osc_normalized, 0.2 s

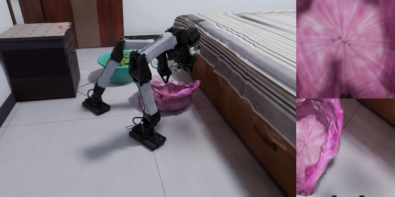R 272 -272 324, 48 1 -88, 0 -100 -1, 23. L 334 -72 168, 14 -12 -98, -52 -85 3, 3. Camera -697 -878 797, 63 59 -50, 68 -73 0

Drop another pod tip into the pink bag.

[0.000, 0.000, 0.000, 0.000, 0.000, 0.000, 0.50, 0.033, 0.008, -0.089, 0.013, 0.008, 0.032, 0.99]
